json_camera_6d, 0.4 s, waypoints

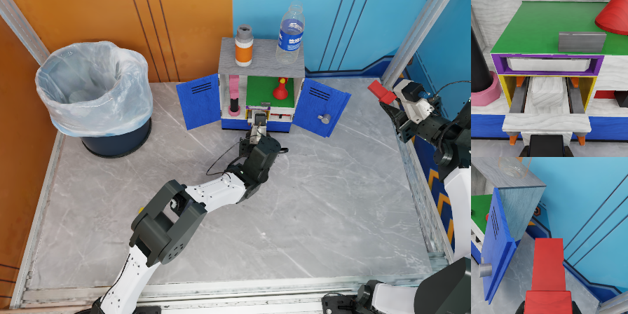R 358 -130 700, -46 -61 64, 72 -68 -13, 28. L 65 -82 916, 4 -70 71, 100 5 -2, 22. Camera 860, 0 -47 -88
{"right": {"position": [0.358, -0.130, 0.700], "rotation": [-0.516, -0.405, -0.755, 0.719, -0.683, -0.126], "gripper": 0.028}, "left": {"position": [0.065, -0.082, 0.916], "rotation": [0.023, -0.710, -0.704, 0.999, 0.047, -0.015], "gripper": 0.022}}

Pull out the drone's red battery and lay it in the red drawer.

{"right": {"position": [0.358, -0.130, 0.700], "rotation": [-0.516, -0.404, -0.755, 0.719, -0.683, -0.126], "gripper": 0.018}, "left": {"position": [0.067, -0.092, 0.924], "rotation": [0.031, -0.719, -0.694, 0.998, 0.064, -0.022], "gripper": 0.011}}
